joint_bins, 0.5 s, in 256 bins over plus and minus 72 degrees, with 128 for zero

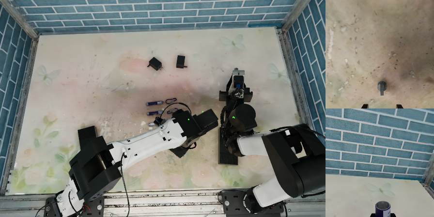R joints 16 101 23 82 25 -14, 411 -263 164, 99 -16 4, -17 -96 20, 12. L joints -62 126 101 -64 -1 -111, 199 -69 41, 0 0 -100, 76 -65 0, 25. Camera 52 -13 828, 35 0 -94, -3 -100 -2

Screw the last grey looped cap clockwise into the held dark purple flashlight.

128 128 128 128 129 128 0 128 129 124 133 128 132 67
